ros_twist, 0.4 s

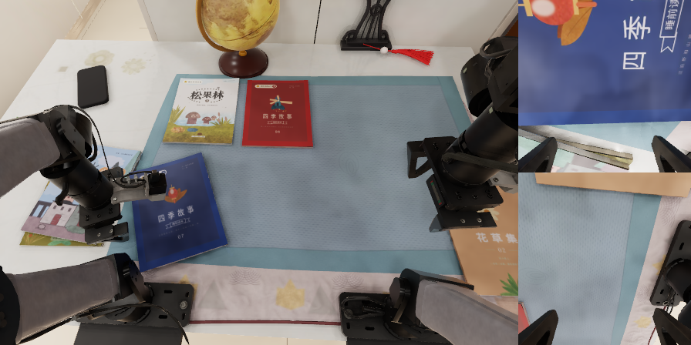R 158 -250 141, 0 1 -100, -99 -10 0, 92. L 153 293 27, -2 -2 -100, -93 -36 3, 91. Camera -45 -5 545, 51 5 -86, 5 -100 -2

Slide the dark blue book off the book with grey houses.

right_twist: {linear: {x: 0.000, y: -0.001, z: 0.000}, angular: {x: 0.00, y: 0.00, z: 0.00}}
right_gripper: {position: 0.092}
left_twist: {linear: {x: 0.001, y: 0.001, z: 0.000}, angular: {x: 0.00, y: 0.00, z: 0.00}}
left_gripper: {position: 0.092}
